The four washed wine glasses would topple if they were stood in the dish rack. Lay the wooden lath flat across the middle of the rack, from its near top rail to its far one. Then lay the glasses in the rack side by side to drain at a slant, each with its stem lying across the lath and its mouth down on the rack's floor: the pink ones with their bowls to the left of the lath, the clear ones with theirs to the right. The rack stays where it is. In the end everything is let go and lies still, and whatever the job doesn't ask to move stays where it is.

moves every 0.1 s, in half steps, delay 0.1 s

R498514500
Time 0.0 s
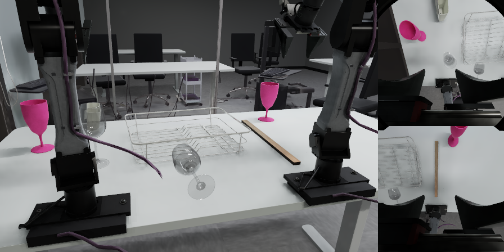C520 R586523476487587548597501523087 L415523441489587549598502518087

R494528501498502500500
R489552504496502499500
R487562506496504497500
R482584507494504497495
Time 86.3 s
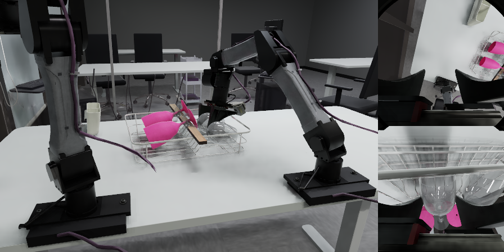C520 R515589487483596477532483407087 L391522427471586542584502555087

R498442520507496503500
R501438518506496503500
R503440517506498501500
R507438518510496502500
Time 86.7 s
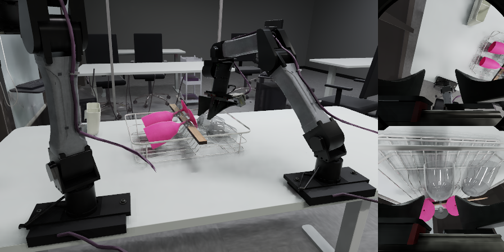C520 R515578489482596478534485407087 L391522427471586542584502555087

R513436517512494502500
R528436522522486504500
R540438526527476507500
R555448519529466506500
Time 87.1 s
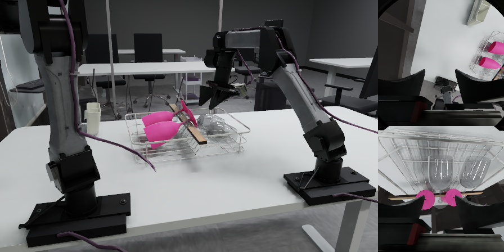C520 R518572492480596481538490408087 L391522427471586542584502555087

R566448508533460506500
R565448498536458505500
R560454493532460504500
R552462494528464503500
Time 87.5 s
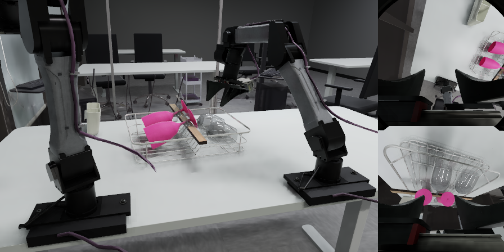C520 R527567493478597490554504416087 L391522427471586542584502555087

R546468493526468503500
R540472493524472503500
R532470492522478504500
R523478494516484503500
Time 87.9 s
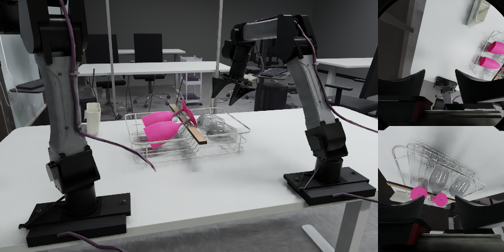C520 R532566493476597496564512424087 L391522427471586542584502555087

R517488495508490502500
R511488496506492501500
R509486498506496501500
R507486497506498501500
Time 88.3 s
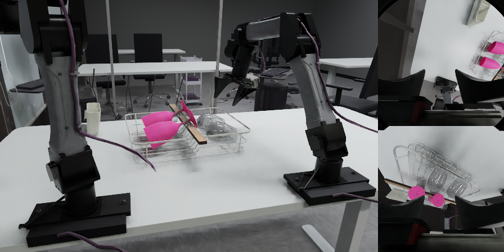C520 R534566493476597496567514427087 L391522427471586542584502555087

R507486497506498499500
R507484497506498499500
R507484497506500499500
R505484497
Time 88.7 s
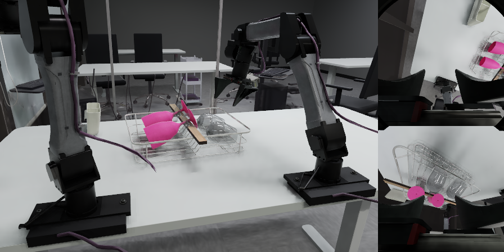C520 R534567492476597496568514428087 L391522427471586542584502555087

R502484498
R502488500
R502496502
hold
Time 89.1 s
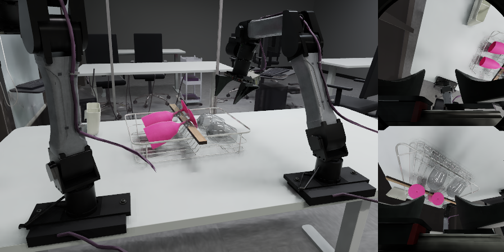C520 R534564492475597498568516428087 L391522427471586542584502555087

hold
hold
hold
hold
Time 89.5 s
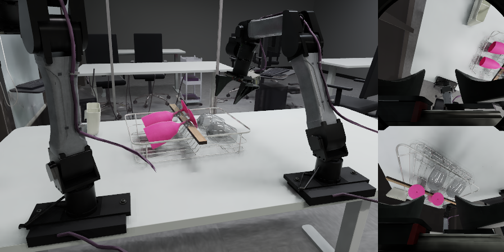C520 R534564492476597499568516428087 L391522427471586542584502555087

hold
hold
hold
hold
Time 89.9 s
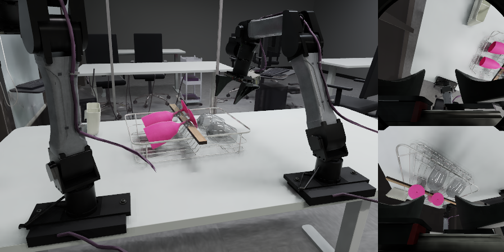C520 R534564492476597499568516428087 L391522427470586542584502555087

hold
hold
hold
hold
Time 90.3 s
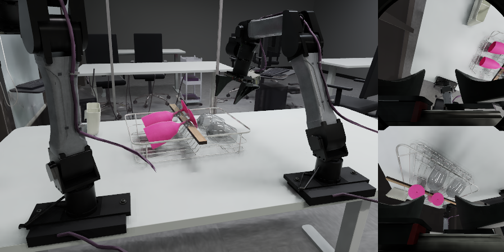C520 R534564492476597499568516428087 L391522427470586542584502555087

hold
hold
hold
hold
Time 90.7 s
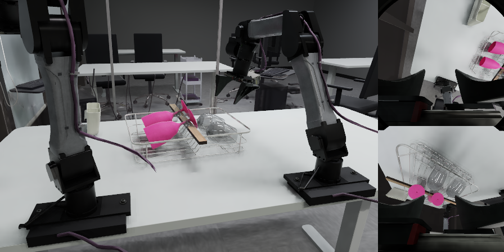C520 R534564492476597499568516428087 L391522427470586542584502555087

done
